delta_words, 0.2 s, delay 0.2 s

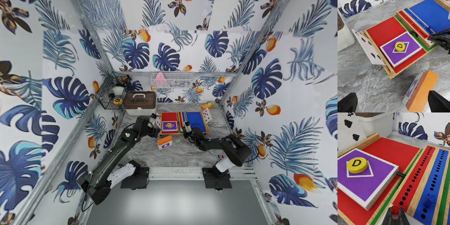R 136 789 457, -52 36 77, 83 0 56, 9. L -97 629 370, 37 68 63, 86 0 -51, 89. Camera 899, 1 78 63, 100 -1 0

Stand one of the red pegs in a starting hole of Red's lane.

R tipaway 0 open 13 L right 0 tipaway 0 open 1
